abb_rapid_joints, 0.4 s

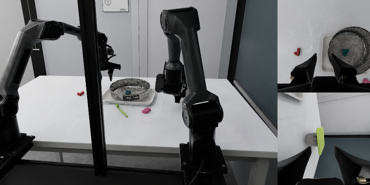R joints 20 115 -32 33 -65 -89, 423 -271 106, 95 -24 -21, 20 -9 98, 63. L joints -26 125 -101 11 51 -40, 475 102 100, 40 0 -92, 0 -100 0, 45. Camera -580 -208 442, 92 13 -36, 13 -99 -1
T_ROB_R: MoveAbsJ [20.5,115.4,-31.6,33.1,-65.0,-88.9], vmax, fine, tool0;
T_ROB_R: g_MoveTo 63.0;
T_ROB_L: MoveAbsJ [-26.4,124.6,-100.8,11.4,51.2,-40.1], vmax, fine, tool0;
T_ROB_L: g_MoveTo 45.4;

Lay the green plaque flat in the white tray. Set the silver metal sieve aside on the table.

T_ROB_R: MoveAbsJ [21.1,116.8,-33.0,35.0,-66.6,-92.1], vmax, fine, tool0;
T_ROB_R: g_MoveTo 62.7;
T_ROB_L: MoveAbsJ [-27.6,127.8,-106.4,12.3,53.4,-41.9], vmax, fine, tool0;
T_ROB_L: g_MoveTo 45.1;
